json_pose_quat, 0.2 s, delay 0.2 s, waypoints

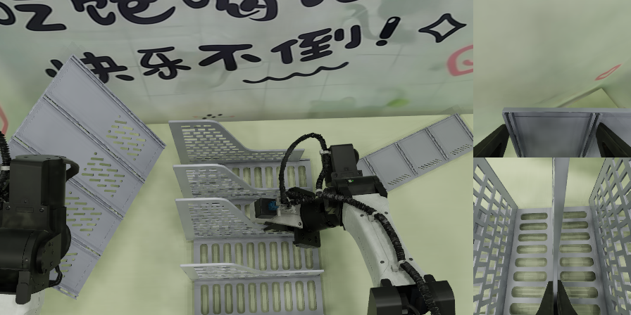R 288 -97 89, 0 72 -70, 100 -1 -1, 3. L 270 329 333, 38 72 -58, 88 -47 -1, 87. Camera 56 -22 1050, 36 -2 -93, -5 -100 0
{"right": {"position": [0.288, -0.097, 0.089], "rotation": [0.278, -0.657, -0.646, -0.273], "gripper": 0.003}, "left": {"position": [0.270, 0.329, 0.333], "rotation": [0.241, -0.763, -0.454, -0.390], "gripper": 0.087}}

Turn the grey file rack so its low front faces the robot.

{"right": {"position": [0.287, -0.096, 0.089], "rotation": [0.278, -0.660, -0.643, -0.270], "gripper": 0.000}, "left": {"position": [0.279, 0.337, 0.415], "rotation": [0.250, -0.737, -0.407, -0.478], "gripper": 0.070}}
